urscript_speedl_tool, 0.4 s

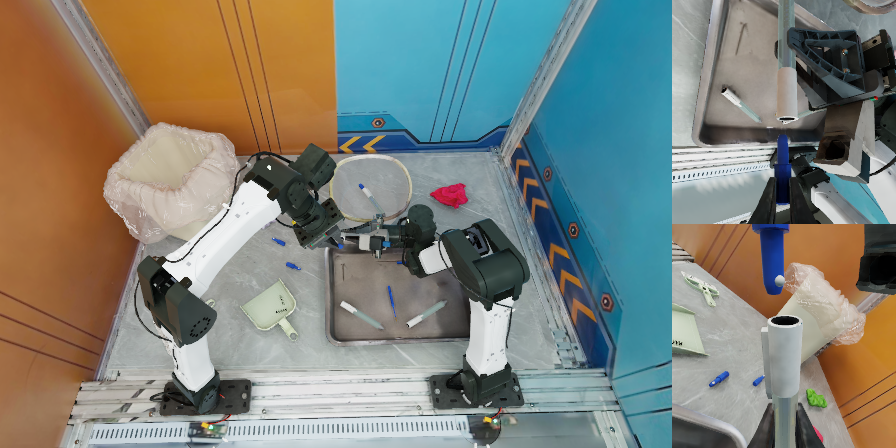R 5 758 463, -100 1 6, 4 -67 74, 14. L -13 670 390, 47 88 -4, 81 -41 43, 10. Camera 912, -2 84 55, 100 2 0

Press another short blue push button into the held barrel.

speedl(in_tool([-0.001, 0.000, 0.000, 0.00, 0.00, 0.00]), a=5) # right
rq_move(255) # right
speedl(in_tool([-0.003, 0.000, 0.003, 0.00, 0.00, 0.00]), a=5) # left
rq_move(255) # left
